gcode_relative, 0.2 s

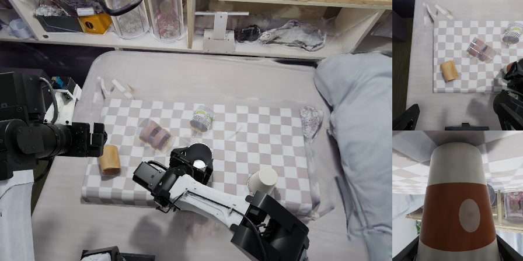R 320 37 99, 78 -37 -51, 43 90 0, 81. L 270 293 314, 47 0 -88, 0 -100 0, 95. Camera 52 27 816, 44 3 -90, 6 -100 0

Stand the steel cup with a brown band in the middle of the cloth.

T1 G91 G1 X-0.1 Y0.0 Z0.5 A0.0 B0.3 C0.0 S62.7
